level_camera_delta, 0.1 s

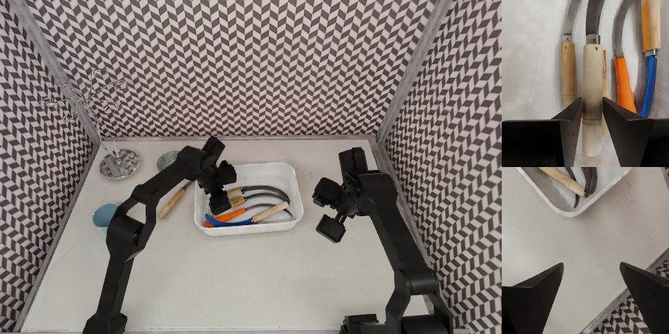R 228 703 411, -2 94 34, 57 -27 78, 69. L -105 837 546, 28 96 9, 34 0 -94, 20. Camera 890, -1 78 63, 100 1 0

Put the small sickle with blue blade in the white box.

R500500500500500500501 L500514500500500500515
